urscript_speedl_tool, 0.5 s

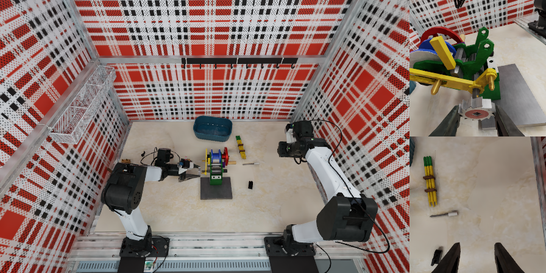R 375 699 492, 1 85 52, 100 2 -5, 39. L -37 788 431, 97 23 8, 2 23 -97, 40. Camera 895, 0 77 64, 100 0 0

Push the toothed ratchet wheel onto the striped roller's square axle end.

speedl(in_tool([0.000, 0.000, 0.000, 0.00, 0.00, 0.00]), a=5) # right
rq_move(146) # right
speedl(in_tool([-0.001, 0.001, 0.001, 0.00, 0.00, 0.00]), a=5) # left
rq_move(176) # left
